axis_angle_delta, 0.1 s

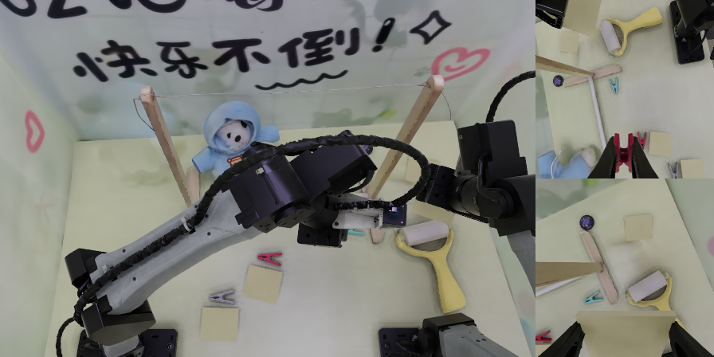R 252 -295 236, 42 -8 -90, -32 -95 -7, 75. L 181 -98 282, 8 -49 -87, -98 14 -17, 15. Camera -11 21 872, 41 0 -91, 0 -100 0

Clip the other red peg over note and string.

right position: -0.3 0.6 3.6; rotation: -0.63 -0.75 -0.22 15.0; gripper: 7.0
left position: -0.3 -0.8 9.6; rotation: -0.99 0.00 -0.10 21.2; gripper: 1.0
